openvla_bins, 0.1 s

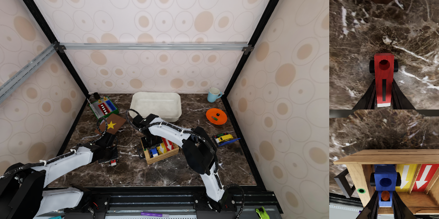R -68 216 757, 0 64 77, 93 -27 23, 26. L -306 273 781, -3 38 92, 96 -26 14, 26. Camera 795, 1 -64 -77

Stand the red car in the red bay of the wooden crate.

128 130 129 128 128 128 42 128 128 128 128 128 128 44
